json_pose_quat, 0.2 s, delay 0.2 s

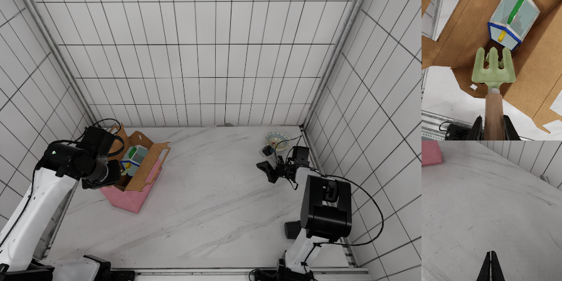R 410 -266 108, 54 68 -50, 79 -61 3, 0. L 246 264 281, 37 13 -92, 28 -96 -2, 22. Camera -130 -64 898, 66 1 -75, 0 -100 -1
{"right": {"position": [0.410, -0.266, 0.108], "rotation": [0.212, -0.773, -0.389, -0.454], "gripper": 0.000}, "left": {"position": [0.246, 0.264, 0.281], "rotation": [0.039, -0.970, -0.139, -0.196], "gripper": 0.022}}

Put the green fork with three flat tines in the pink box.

{"right": {"position": [0.410, -0.266, 0.107], "rotation": [0.212, -0.774, -0.388, -0.454]}, "left": {"position": [0.262, 0.273, 0.255], "rotation": [0.021, -0.992, -0.090, -0.081], "gripper": 0.001}}
